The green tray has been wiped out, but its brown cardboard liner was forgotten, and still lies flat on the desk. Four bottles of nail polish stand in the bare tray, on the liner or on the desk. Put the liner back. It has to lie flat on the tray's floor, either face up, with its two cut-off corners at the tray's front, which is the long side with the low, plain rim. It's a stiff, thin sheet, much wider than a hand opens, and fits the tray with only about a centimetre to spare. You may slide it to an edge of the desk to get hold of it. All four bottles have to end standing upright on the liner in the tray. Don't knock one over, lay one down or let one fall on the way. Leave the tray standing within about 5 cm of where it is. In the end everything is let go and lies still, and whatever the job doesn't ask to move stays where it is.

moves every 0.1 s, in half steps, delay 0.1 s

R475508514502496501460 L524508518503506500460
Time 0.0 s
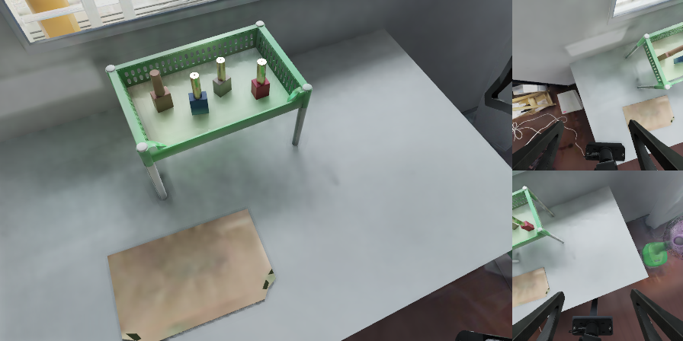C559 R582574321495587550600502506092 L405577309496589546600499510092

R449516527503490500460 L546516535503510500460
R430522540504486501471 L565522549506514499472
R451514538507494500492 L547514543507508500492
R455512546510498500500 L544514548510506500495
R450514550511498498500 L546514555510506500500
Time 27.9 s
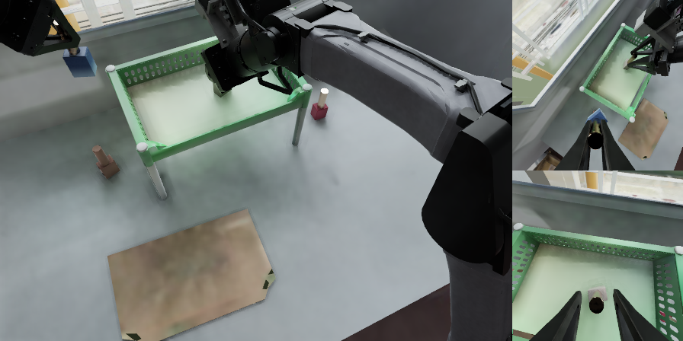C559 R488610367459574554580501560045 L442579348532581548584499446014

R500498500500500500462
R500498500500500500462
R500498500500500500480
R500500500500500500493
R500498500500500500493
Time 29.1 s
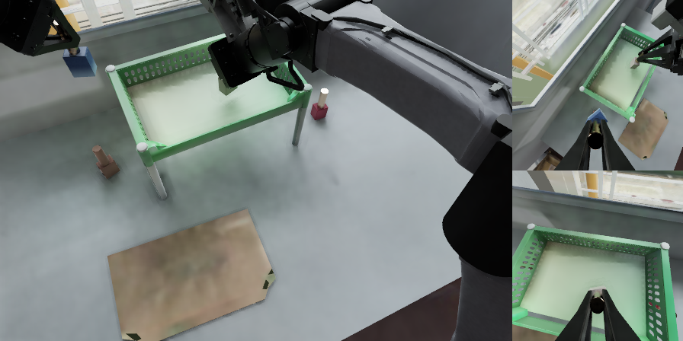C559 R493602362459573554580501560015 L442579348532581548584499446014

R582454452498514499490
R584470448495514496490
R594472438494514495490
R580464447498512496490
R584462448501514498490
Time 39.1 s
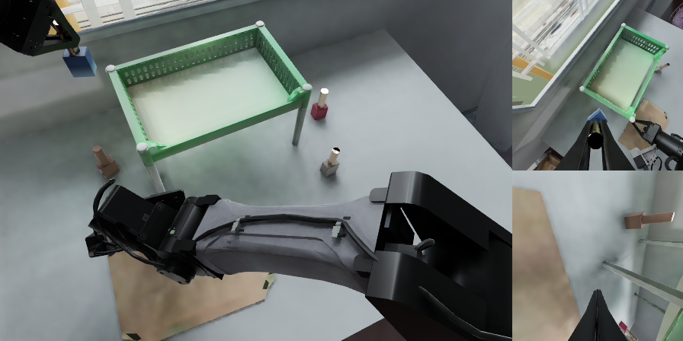C559 R466641313474577558479437575000 L442579348532581549584499446014

R490528500505494484500
R493526500504496485500
R498524499504498485500
R498524499504498488500
R498526499504498488500
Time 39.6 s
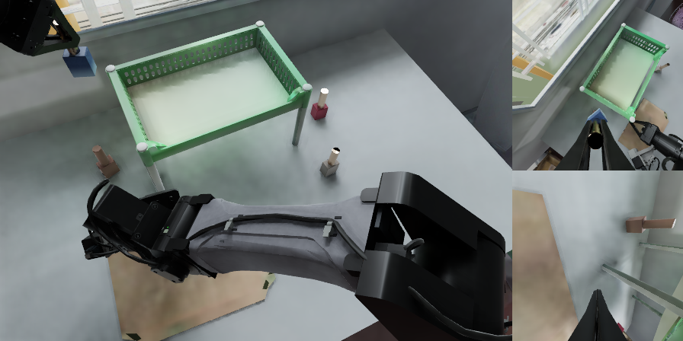C559 R465641313475578558476437574000 L442579348532581549584499446014

R498526499504498488500
R500522500503498490500
R502512501503500492500
R502502501
hold
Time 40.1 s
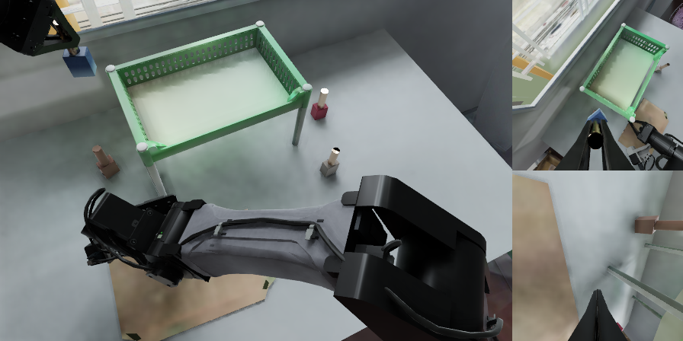C559 R465645313479578559472437573000 L442579348532581549584499446014

hold
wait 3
R501520498
R504538498
R505552494
R506560489499502502500
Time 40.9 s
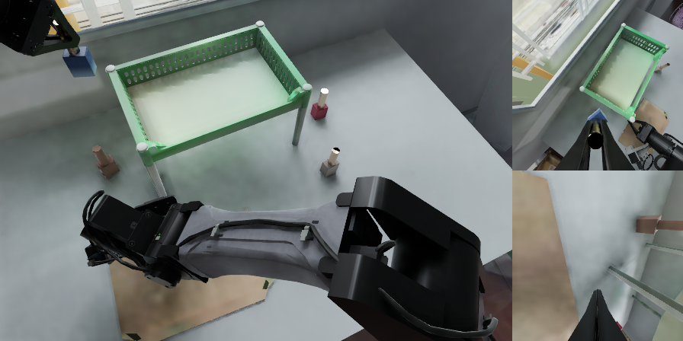C559 R465647313480578559471438572000 L442579348532581549584499446014

R513550470
R516536452501502506500
R521518436501504508500
R532514419494502508500
R538514403491500506500
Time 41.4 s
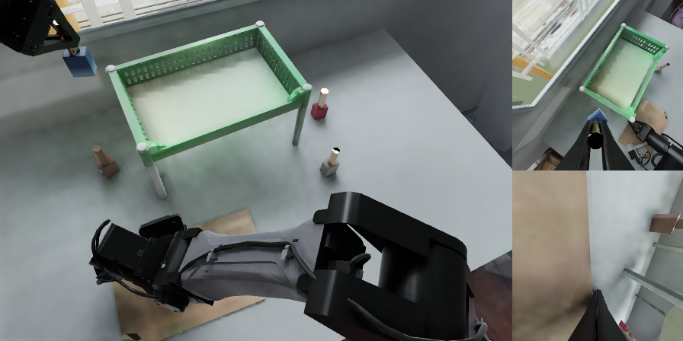C559 R467653308480575564471434569000 L442579348532581549584499446014

R543514400488500503500
R546514402488502503500
R550514405486502502500
R553514407486504502500
R555512411486504499500
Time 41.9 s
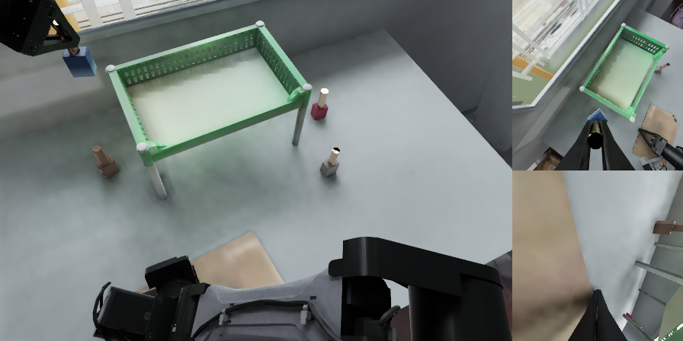C559 R471653291477573564472432568000 L442579348532581549584499446014

R548512433487504498500
R549514442488504496500
R550512450488506496500
R551514449488504493500
R549514455488504493500
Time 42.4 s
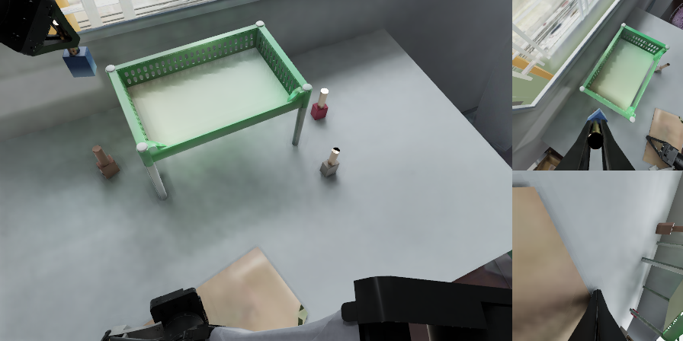C559 R473653280476573563474432569000 L442579348532581549584499446014

R549514462488504493500
R548512466488504493500
R547512468489502492500
R545512467489502492500
R545512471489502492500
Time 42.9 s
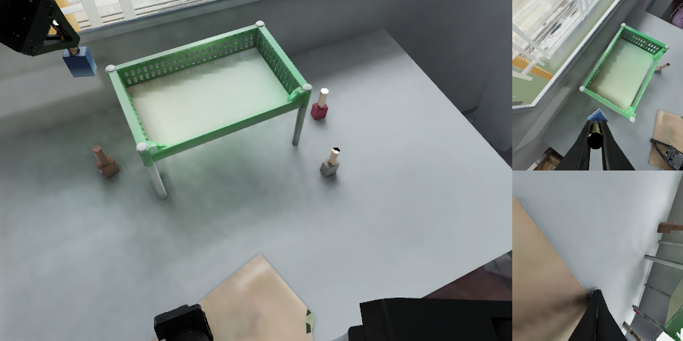C559 R475653275476573563474432569000 L442579348532581549584499446014

R545512471489502492500
R543512473489502492500
R542512477489502492500
R540512480488502493500
R539512485488502493500
